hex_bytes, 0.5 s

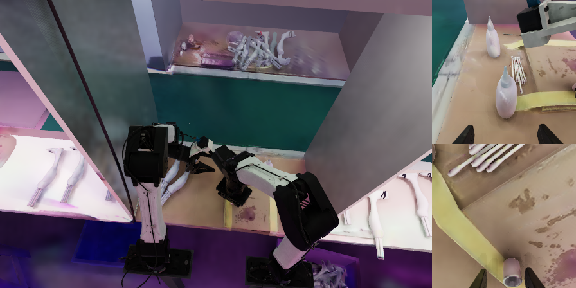R 78 869 366, -1 100 1, 82 2 -57, 37. L 10 837 495, 92 38 -10, -11 -1 -99, 58. Camera 902, 2 82 57, 100 -3 0

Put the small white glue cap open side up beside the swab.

7FE7FB8048007F9803EC9800800800800800800647
